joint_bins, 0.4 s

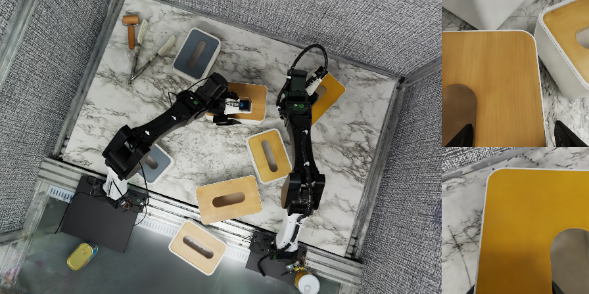R joints 16 133 109 -33 26 33, 571 -218 89, 60 -30 -75, -43 -90 1, 47. L joints -27 121 87 -21 34 39, 413 -17 87, 16 -71 -69, -98 -21 0, 65. Camera 167 -29 1199, 10 3 -99, 31 -95 0

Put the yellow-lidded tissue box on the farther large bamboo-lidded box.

128 128 131 126 128 126 85 128 122 142 108 128 128 176
